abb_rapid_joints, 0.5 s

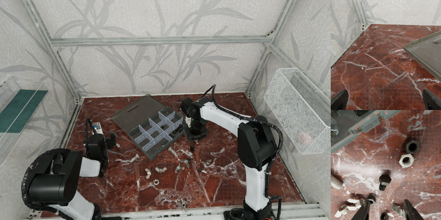R joints 29 115 94 -68 2 18, 335 -124 75, 0 -2 -100, 20 -98 2, 43. L joints -3 92 21 50 -18 -2, 384 342 81, 90 27 -35, 27 -96 -7, 93. Camera -120 36 816, 67 -3 -74, -5 -100 0
T_ROB_R: MoveAbsJ [29.2,115.5,93.5,-68.5,1.7,18.0], vmax, fine, tool0;
T_ROB_R: g_MoveTo 42.6;
T_ROB_L: MoveAbsJ [-2.8,91.8,20.8,49.9,-18.3,-2.2], vmax, fine, tool0;
T_ROB_L: g_MoveTo 92.8;

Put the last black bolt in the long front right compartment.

T_ROB_R: MoveAbsJ [28.8,116.4,89.6,-64.3,0.2,21.0], vmax, fine, tool0;
T_ROB_R: g_MoveTo 42.4;
